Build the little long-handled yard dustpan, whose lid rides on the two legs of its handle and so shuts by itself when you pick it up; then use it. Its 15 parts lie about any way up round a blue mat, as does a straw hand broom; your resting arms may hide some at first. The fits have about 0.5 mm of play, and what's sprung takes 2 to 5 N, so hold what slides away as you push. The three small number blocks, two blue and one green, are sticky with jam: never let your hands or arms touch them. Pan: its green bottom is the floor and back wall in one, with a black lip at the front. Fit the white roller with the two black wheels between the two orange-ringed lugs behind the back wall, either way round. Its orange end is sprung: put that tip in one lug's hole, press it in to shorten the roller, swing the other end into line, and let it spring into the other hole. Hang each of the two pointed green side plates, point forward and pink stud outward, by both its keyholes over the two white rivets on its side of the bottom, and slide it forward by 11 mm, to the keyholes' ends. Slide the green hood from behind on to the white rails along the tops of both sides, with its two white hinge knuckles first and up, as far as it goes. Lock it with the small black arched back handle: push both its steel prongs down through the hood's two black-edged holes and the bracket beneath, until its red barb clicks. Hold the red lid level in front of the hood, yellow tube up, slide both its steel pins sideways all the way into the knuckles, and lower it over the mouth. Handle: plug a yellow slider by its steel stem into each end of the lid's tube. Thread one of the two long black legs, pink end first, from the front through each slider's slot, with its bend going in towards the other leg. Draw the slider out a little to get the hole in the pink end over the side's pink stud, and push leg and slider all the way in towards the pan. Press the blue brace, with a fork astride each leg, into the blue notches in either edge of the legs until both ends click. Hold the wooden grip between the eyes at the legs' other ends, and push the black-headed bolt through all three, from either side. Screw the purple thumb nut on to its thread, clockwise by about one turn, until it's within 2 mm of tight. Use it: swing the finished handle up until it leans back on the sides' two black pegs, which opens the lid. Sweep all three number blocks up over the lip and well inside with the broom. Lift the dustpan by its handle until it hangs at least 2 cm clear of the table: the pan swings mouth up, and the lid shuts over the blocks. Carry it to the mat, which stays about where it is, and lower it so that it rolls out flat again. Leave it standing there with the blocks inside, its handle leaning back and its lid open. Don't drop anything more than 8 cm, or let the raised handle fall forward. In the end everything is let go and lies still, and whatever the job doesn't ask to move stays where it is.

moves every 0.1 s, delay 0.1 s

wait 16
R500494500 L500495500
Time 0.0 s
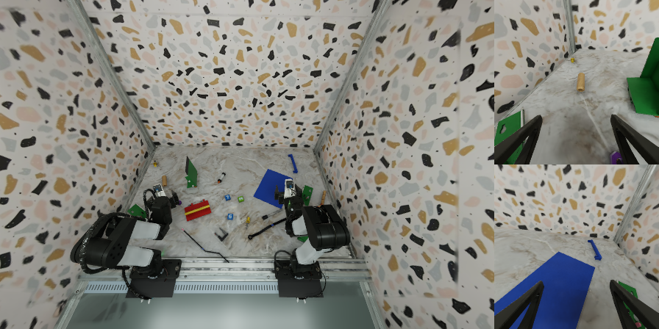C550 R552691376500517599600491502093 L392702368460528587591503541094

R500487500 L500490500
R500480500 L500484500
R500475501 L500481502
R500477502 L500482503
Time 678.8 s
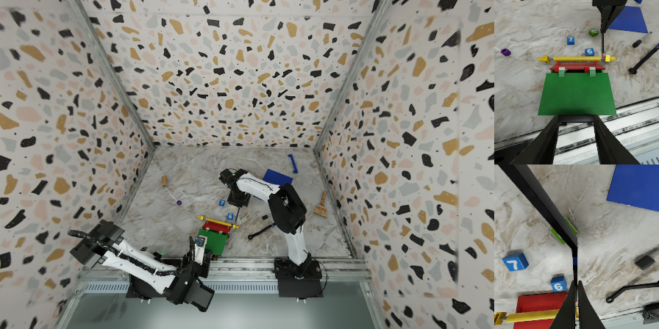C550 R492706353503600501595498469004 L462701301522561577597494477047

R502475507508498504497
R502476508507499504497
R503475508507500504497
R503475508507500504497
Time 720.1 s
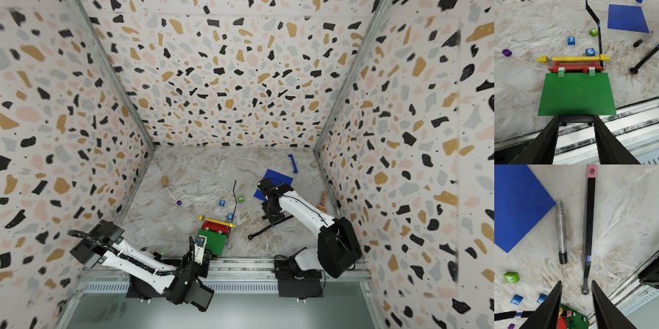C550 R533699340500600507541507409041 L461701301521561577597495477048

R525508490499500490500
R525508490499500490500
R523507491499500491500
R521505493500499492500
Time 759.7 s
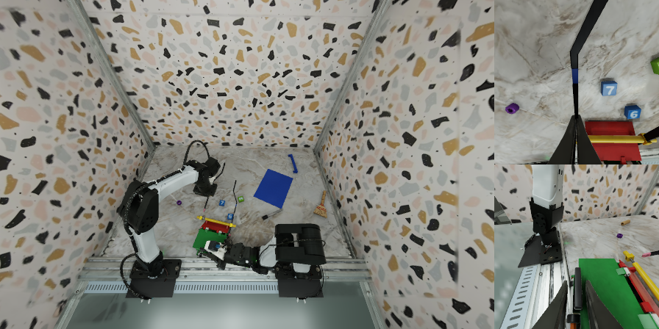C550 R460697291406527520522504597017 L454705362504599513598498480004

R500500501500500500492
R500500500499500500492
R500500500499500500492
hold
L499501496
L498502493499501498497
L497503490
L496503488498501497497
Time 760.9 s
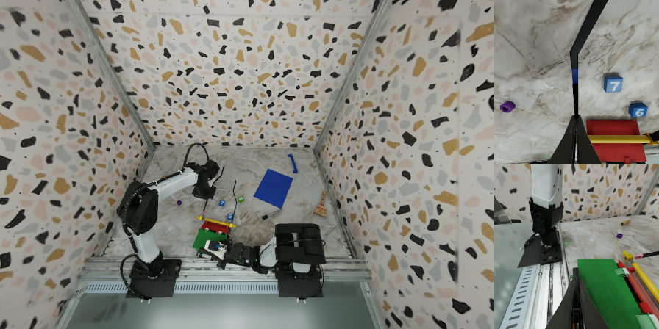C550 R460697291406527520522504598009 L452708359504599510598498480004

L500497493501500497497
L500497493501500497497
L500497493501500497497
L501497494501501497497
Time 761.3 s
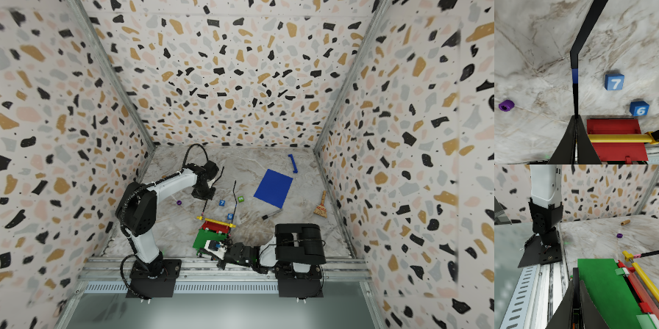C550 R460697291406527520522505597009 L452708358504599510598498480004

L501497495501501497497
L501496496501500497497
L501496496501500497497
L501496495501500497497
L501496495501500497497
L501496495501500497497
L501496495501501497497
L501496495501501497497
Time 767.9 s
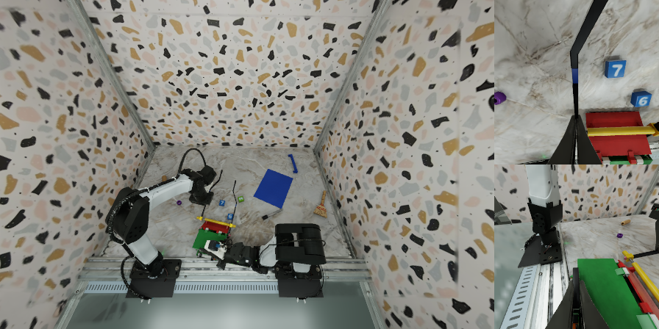C550 R460697291406527519522505598009 L451709352507599511598495480004

L499502497
L500501498
hold
hold
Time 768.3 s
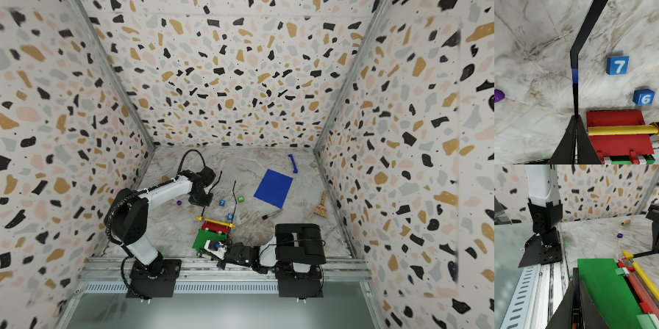C550 R460697291406527519521505598009 L451709350507599511598495480004

L500501497
L500502493
L500502491
L500502491500499499497
L500503490
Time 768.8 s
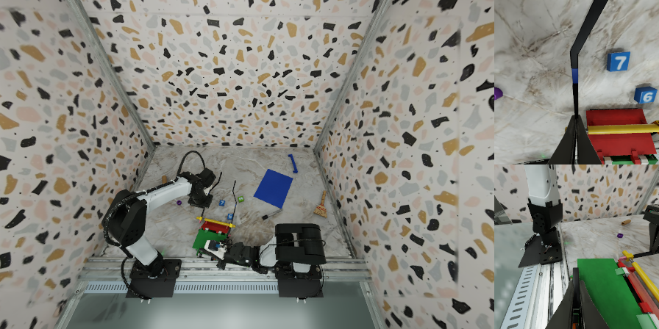C550 R460697291406527519521505598009 L450710349507599511598496480004

L499504488
L499504489
L500504490
L500503492
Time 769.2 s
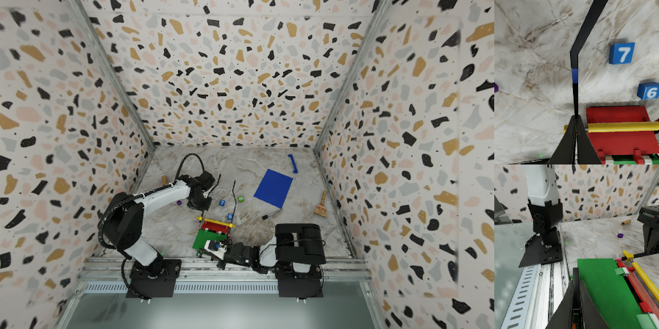C550 R460697291406527519521505598009 L450710346507599512598495481004

L500503491
L500504492
L500503492
L501503494
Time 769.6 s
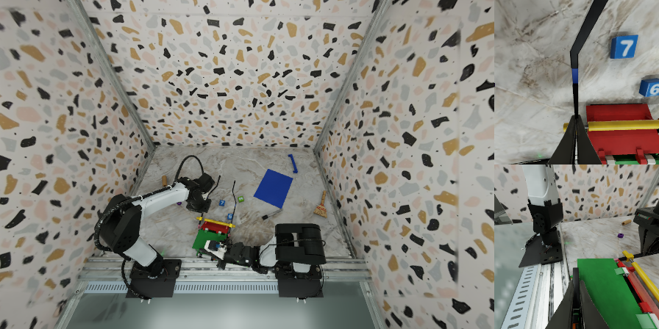C550 R460697291406527519521505598009 L449711344507599512598495481004

L501502497
L501501498
L501501498
L501501498
L501501499
L501501499
L501501499
L501501499
L501501499
L501501499
hold
L501501499
L501501498500500500497
L501501498501500500497
L502501497
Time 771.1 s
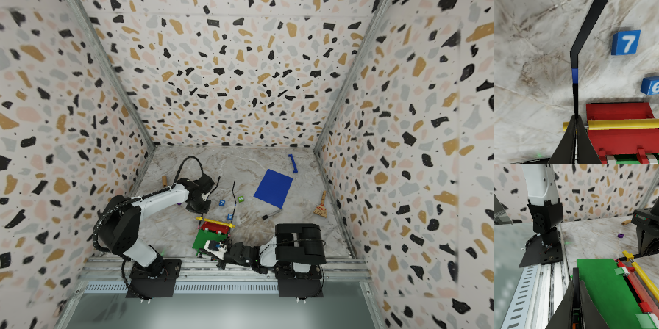C550 R460697291406527519521505598009 L449712342507599511598495481004

L502500499
L502499502
L502499502
L502499503
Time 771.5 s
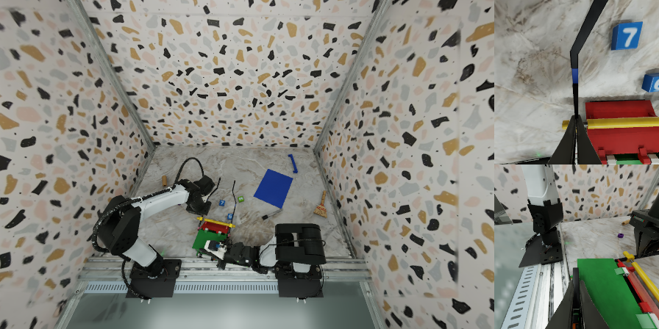C550 R460697291406527519521505598009 L449712341507599511598496481004

L502499503
L502498503
L502499503
L502499503
L502498503
L502499503
L502499503
L502499503
L502498503
L503499502
L504499502
L504499502
L505499501
L506499501
L506499501
L507499501
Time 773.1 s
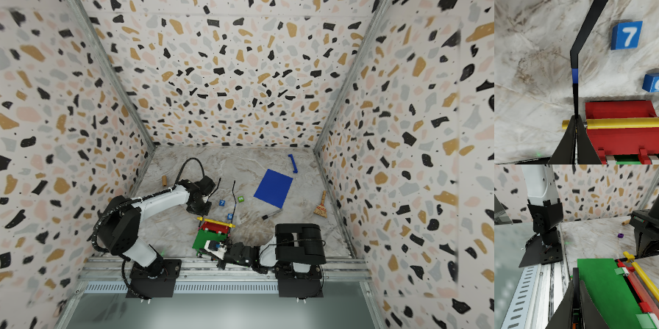C550 R460697291406527519521505598009 L449712341506599511598497480004

L508499501
L509499501
L510499501500498498497
L510500500499498497497
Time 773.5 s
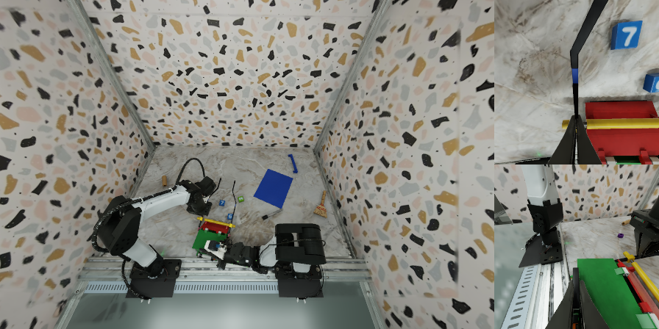C550 R460697291406527519521505598009 L449712341504599512598498480004

L512499500499498497497
L511500500499498497497
L511500500499498497497
L511500500499498496497
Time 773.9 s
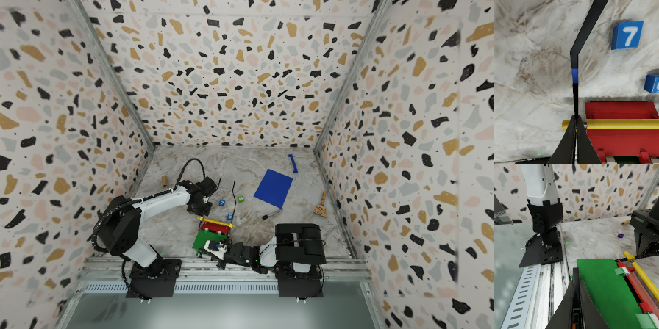C550 R460697291406527519521505598009 L449712341503599513598499480004

L512500500498499496497
L512500500498499496497
L512499501499499496497
L512500500498499496497
L512500500498499496497
L512499500498499496497
L512499500498499496497
L512500501499499496497
L512500500498499496497
L511500500498499496497
L507499502498499496497
L504499502498499496497
L504499502498499496497
L502499503498499495497
L499499503498500495497
L497500503499500496497
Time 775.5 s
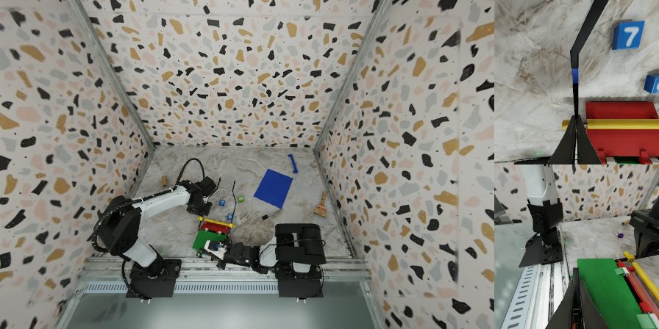C550 R460697291406527519521505598009 L449712341504599512598499481004

L499500503500501497497
L500499503
L502499504
L502498504
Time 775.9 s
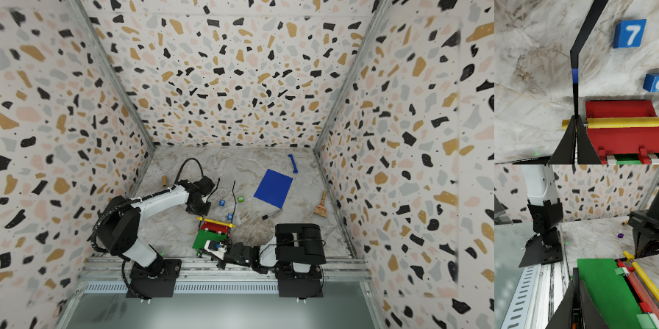C550 R460697291406527519521505598009 L449712340506599510598496482004

L503498504
L503498504
L503499504
L502499504
L502498504
L502499505
L502499504
L502498504
L502499504
L502499504
L502498504
L502498505
L502499504
L502499504
L502498504
L500498506
L497498508501501498497
L497498508
L499498507
L501498506
L502498505
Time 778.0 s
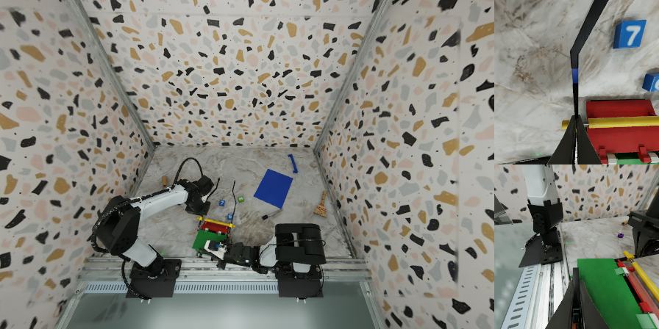C550 R460697291406527519521505598009 L449712341508599509598494482004

L503498505
L504498505
L504498505
L503498506
L503498506
L503498506
L503498506
L503498506
L503498506
L503498505
L503498505
L503499504
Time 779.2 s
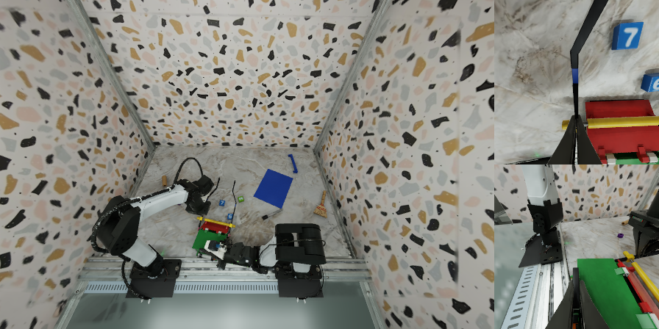C550 R460697291406527519521505598009 L449712341508599510598494482004

L502499504
L502499504
L502499504
L502499504
L502499504
L502499503
L502500503
L501500502
L501500502
L501500502
L501500502
L501500502
L501500502
L501499502
L501500502
L501499502
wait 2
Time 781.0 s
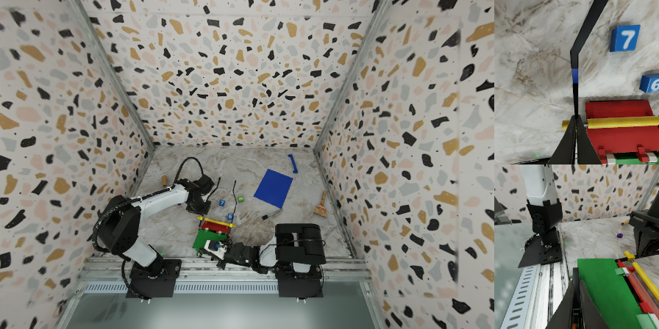C550 R460697291406527519522505598009 L450712341508599510598494481004

L502499503
L504499504501501501497
L505499504
L504499503
L502501501
L501501501
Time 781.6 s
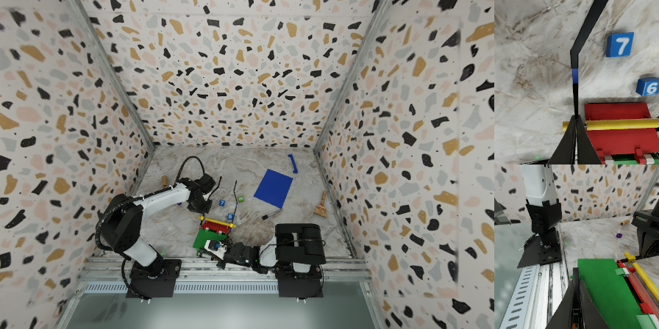C550 R460697291406527520522505597009 L451712343508599511598494480004

L501500500
L501499499
L501500499
L501501498
L503501498
L504501498
L504501498
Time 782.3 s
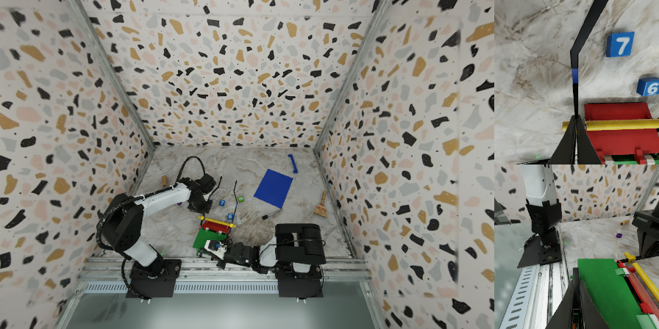C550 R460697291406527520522505597009 L451712343508599510598494480004

L505501498
L505500498
L505500498
L505500499
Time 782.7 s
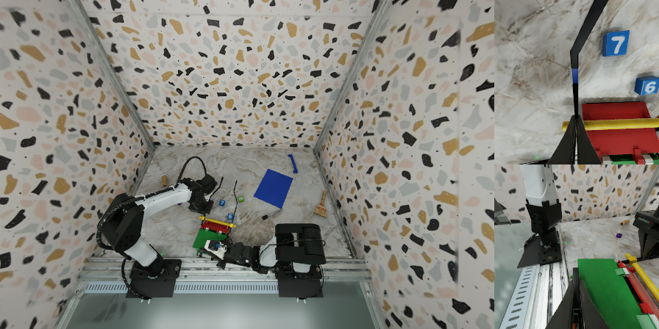C550 R460697291406527520522505597009 L452712343508599511598494479004

L504500499
L503500499
L503500499
L503500499
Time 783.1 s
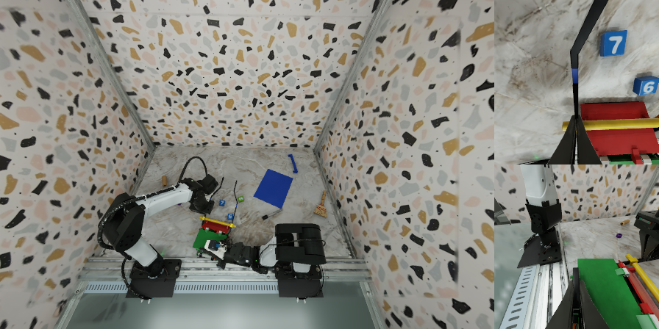C550 R460697291406527520522505597009 L453712343508599511598495479004

L502500499
L502500499
L502500499
L502500499
L502500499
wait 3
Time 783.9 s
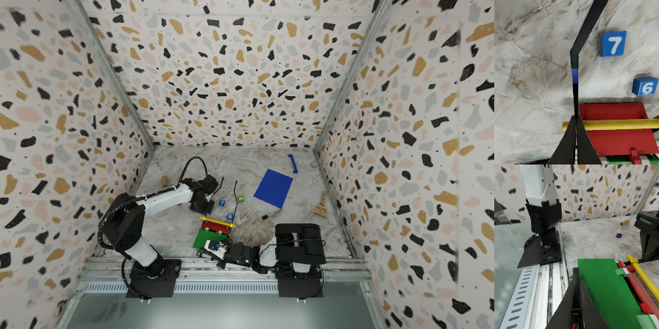C550 R460697291406527520522505597009 L453712342507599511598495480004

L500500500500500500529
L500500500500501500529
L499500499500501500520
L496502496
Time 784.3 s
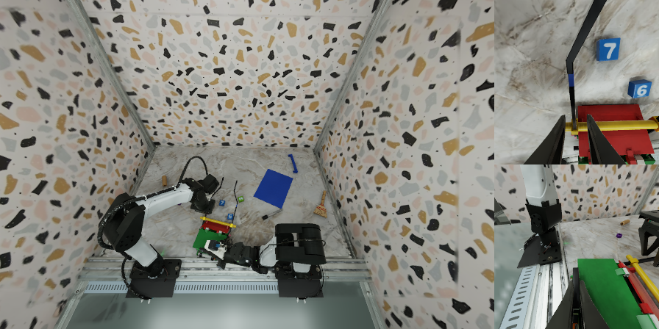C550 R460697291406527520522505597009 L455711344509599513598494480031

L494503495497501502500
L494503494497501502500
L494503494497501502500
L493504494497501502500
L493504494497501503500
L493504494497501503500
L493504494497501503500
L493504494497501503500
L493504494497501503500
L493504494497501503500
L494503494498500502500
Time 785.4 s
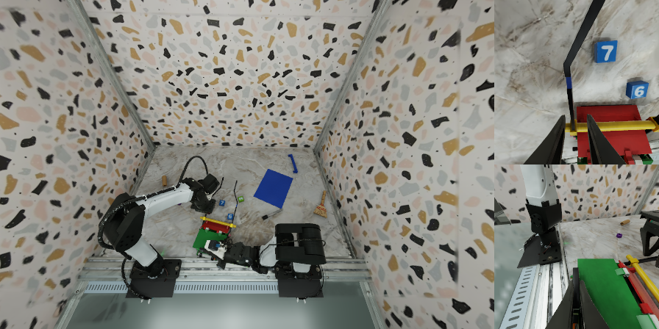C550 R460697291406527520522505597009 L455711344510599513598493480031

L494502495
L495502497
L495502497
L496502497
L496502497
L496502497
L496502497
L496502497
L496502497
L496502497
L497502497
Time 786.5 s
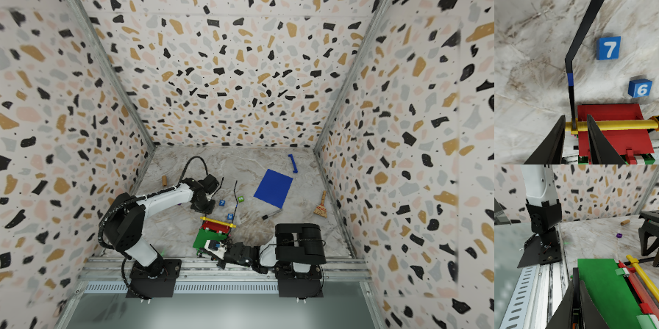C550 R460697291406527520522505597009 L454711343509599512598494480031

L498501498
hold
hold
hold
